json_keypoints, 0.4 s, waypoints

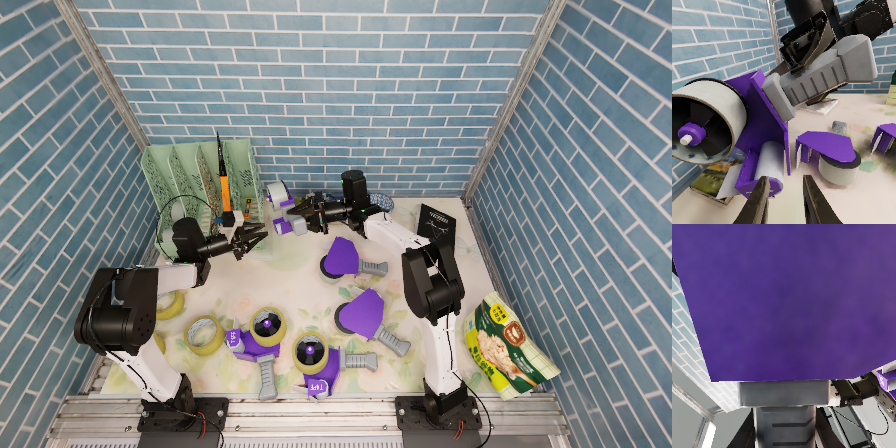R 415 56 254, -11 99 -10, -31 -13 -94, 32. L 408 144 208, 41 -91 -2, -90 -41 -13, 25. Camera -124 -48 880, 64 -1 -77, -1 -100 1
{"right": {"points": [429.1, -62.8, 266.6, 423.6, 59.2, 278.9, 407.3, 52.3, 230.0]}, "left": {"points": [358.6, 253.1, 210.9, 387.8, 134.7, 205.4, 428.7, 153.2, 211.4]}}

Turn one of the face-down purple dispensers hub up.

{"right": {"points": [426.1, -64.0, 281.2, 415.1, 55.9, 280.6, 409.8, 53.6, 261.2]}, "left": {"points": [359.0, 253.3, 213.2, 387.1, 134.5, 207.9, 429.1, 153.2, 214.7]}}
